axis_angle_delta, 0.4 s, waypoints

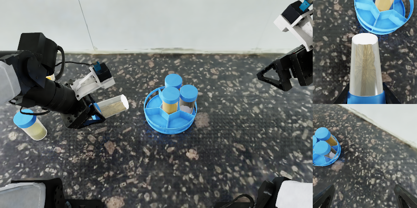R 285 -264 197, 54 39 -75, 58 -82 -1, 94. L 225 160 92, 26 -45 -86, -84 -53 3, 47. Camera -78 -1 547, 59 2 -81, 2 -100 -1

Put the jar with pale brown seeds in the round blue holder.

right position: 0.0 0.0 0.0; rotation: 0.26 0.66 0.70 0.1; gripper: 9.4
left position: 0.9 -2.2 4.0; rotation: 0.25 0.34 0.91 33.5; gripper: 0.2
